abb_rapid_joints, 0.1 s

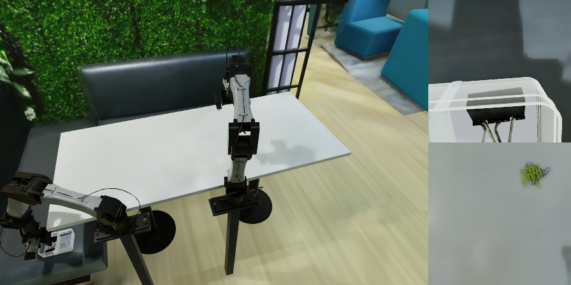R joints -14 76 97 -85 -6 -10, 267 -278 301, 45 -1 -89, -3 -100 -1, 92. L joints 68 163 101 -30 -4 -108, 152 635 -236, -8 0 -100, 7 100 -1, 46. Camera -618 23 963, 71 -19 -68, -25 -97 0
T_ROB_R: MoveAbsJ [-13.9,76.4,97.3,-84.9,-5.7,-10.5], vmax, fine, tool0;
T_ROB_R: g_MoveTo 92.2;
T_ROB_L: MoveAbsJ [67.6,163.1,100.8,-29.6,-3.9,-108.0], vmax, fine, tool0;
T_ROB_L: g_MoveTo 46.1;

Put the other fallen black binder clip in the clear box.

T_ROB_L: MoveAbsJ [64.7,158.0,97.9,-29.3,-5.1,-91.0], vmax, fine, tool0;
T_ROB_L: g_MoveTo 47.4;
